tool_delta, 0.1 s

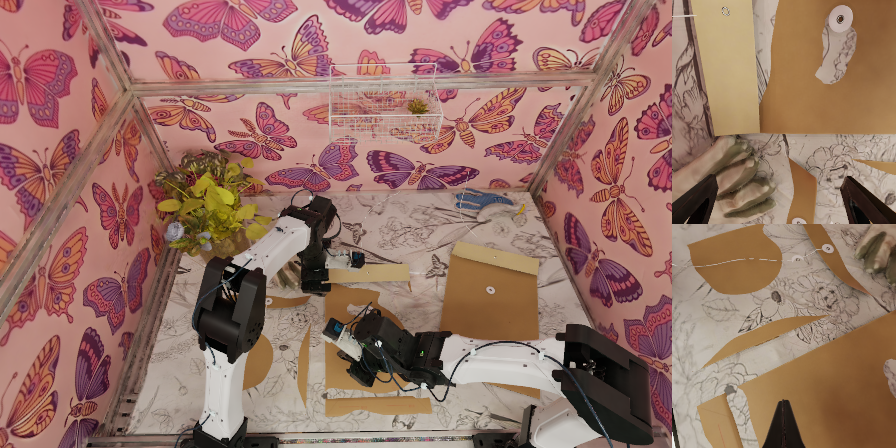R 0 807 287, -63 72 29, 41 -1 91, 0. L -52 815 490, 14 99 6, -1 6 -100, 91. Camera 904, -2 78 63, 100 2 0

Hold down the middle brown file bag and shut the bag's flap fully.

R474509491501492501500 L526486502501506498501
